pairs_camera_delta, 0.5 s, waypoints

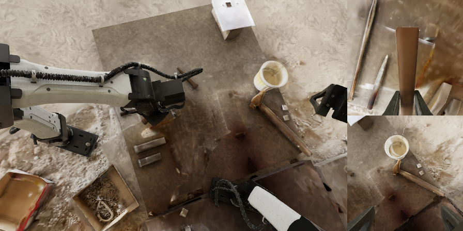R 385 -23 462, 5 -20 98, 94 34 2, 93. L -68 -9 655, 2 19 98, 67 72 -15, 20. Camera 701, 11 -24 -96

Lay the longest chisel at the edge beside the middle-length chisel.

R: position x=+0 y=+0 z=+0 rotation rx=+0.1 ry=+0.3 rz=-0.2 grip=+1 | L: position x=-41 y=+69 z=+26 rotation rx=-1.9 ry=-0.1 rz=+23.8 grip=-20
